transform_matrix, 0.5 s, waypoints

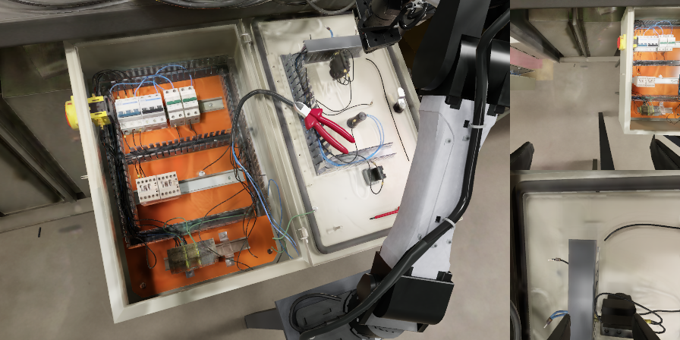R 503 -485 -11, 26 -28 -92, -96 -1 -27, 47. L 278 275 318, 47 1 -88, -2 -100 -2, 92. Camera 56 1 549, 34 -25 -91, -30 -94 15
right matrix: -0.070 -0.963 0.262 0.503 -0.960 -0.006 -0.279 -0.485 0.270 -0.271 -0.924 -0.011; gripper: 0.047
left matrix: 0.880 -0.016 0.474 0.278 -0.024 -1.000 0.012 0.275 0.474 -0.022 -0.880 0.318; gripper: 0.092

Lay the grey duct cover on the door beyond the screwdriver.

right matrix: -0.085 -0.968 0.236 0.528 -0.954 0.011 -0.299 -0.483 0.287 -0.251 -0.924 -0.017; gripper: 0.048
left matrix: 0.880 -0.017 0.475 0.278 -0.025 -1.000 0.012 0.275 0.474 -0.023 -0.880 0.319
